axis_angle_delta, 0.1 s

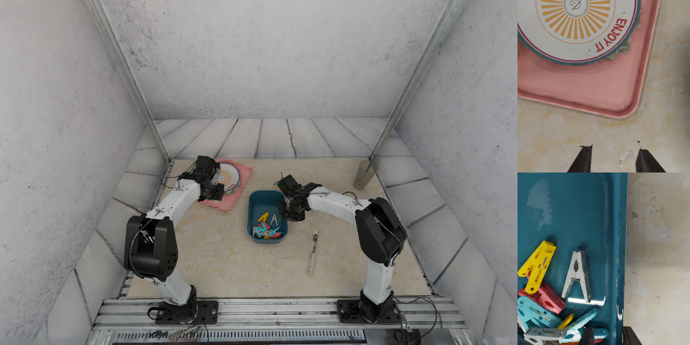R 332 -49 72, 21 20 -96, -1 -98 -21, 22. L 398 241 148, 45 -9 -89, -19 -98 0, 31. Camera -139 59 879, 67 0 -74, 0 -100 -1

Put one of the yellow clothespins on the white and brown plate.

right position: -1.3 -2.0 4.5; rotation: -0.86 0.17 -0.49 0.9; gripper: 2.2
left position: -1.6 -4.1 -1.2; rotation: 0.00 0.77 -0.64 9.2; gripper: 3.0
